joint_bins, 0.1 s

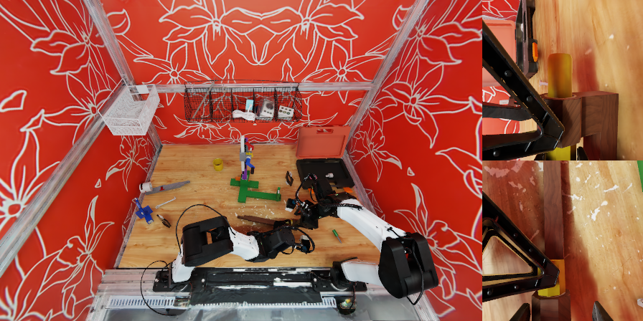R joints 14 75 43 -46 -28 -59, 217 -171 74, 10 51 -86, 97 -24 -3, 48. L joints -76 113 52 30 -35 59, 204 -134 58, 72 -54 -44, -47 9 -88, 24. Camera -138 59 881, 65 1 -76, 0 -100 -1

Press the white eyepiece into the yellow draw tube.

127 131 137 121 135 150 128 128 128 128 128 128 128 34
